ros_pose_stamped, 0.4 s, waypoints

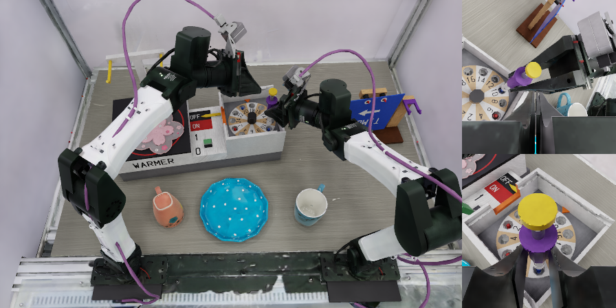R 377 -88 218, 60 77 -22, 79 -61 0, 20. L 363 -40 322, 39 -85 -35, -71 -52 48, 0. Camera -193 7 938, 51 2 -86, -1 -100 -3
right_pose: {position: {x: 0.3766, y: -0.0877, z: 0.2176}, orientation: {x: -0.703, y: -0.344, z: -0.560, w: 0.273}}
right_gripper: {position: 0.0200}
left_pose: {position: {x: 0.3634, y: -0.0396, z: 0.3219}, orientation: {x: 0.785, y: -0.248, z: 0.379, w: 0.423}}
left_gripper: {position: 0.0000}

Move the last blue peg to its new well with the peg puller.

right_pose: {position: {x: 0.3760, y: -0.0877, z: 0.2010}, orientation: {x: -0.706, y: -0.345, z: -0.555, w: 0.274}}
right_gripper: {position: 0.0000}
left_pose: {position: {x: 0.3708, y: -0.0555, z: 0.3084}, orientation: {x: 0.786, y: -0.249, z: 0.377, w: 0.423}}
